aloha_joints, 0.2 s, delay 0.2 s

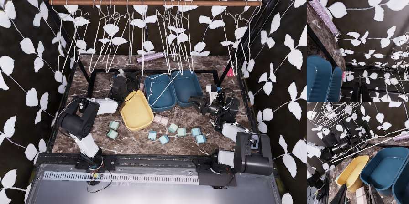R joints -5 73 17 52 -69 30, 278 -170 201, 44 90 -2, 74 -38 -55, 35. L joints -23 98 43 51 5 -89, 443 96 196, 88 -47 -10, 9 -5 100, 4. Camera -170 9 961, 49 1 -87, 3 -100 0
[-0.405, 1.706, 0.752, 0.884, 0.085, -1.559, 0.04, -0.084, 1.271, 0.299, 0.911, -1.196, 0.518, 0.37]

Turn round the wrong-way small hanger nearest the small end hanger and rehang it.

[-0.630, 1.643, 0.708, 0.942, -0.813, -1.571, 0.00, 0.207, 1.094, 0.264, 0.721, -0.635, -0.369, 0.38]
